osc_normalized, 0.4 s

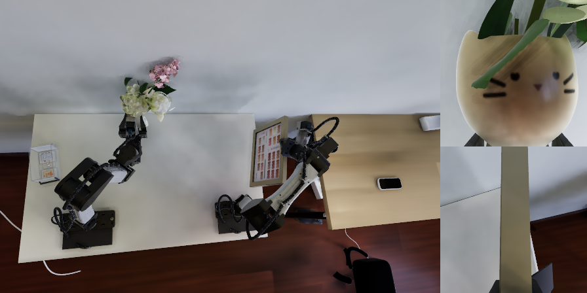R 247 -467 248, 62 11 -78, -18 -95 -27, 19. L 394 119 167, 100 -2 7, -2 -100 -2, 52. Camera 4 -6 1158, 24 -21 -95, -8 -98 19

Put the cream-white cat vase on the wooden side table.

[0.000, 0.000, 0.000, 0.000, 0.000, 0.000, 1.00, 0.064, 0.013, -0.046, -0.005, 0.015, 0.022, -0.03]
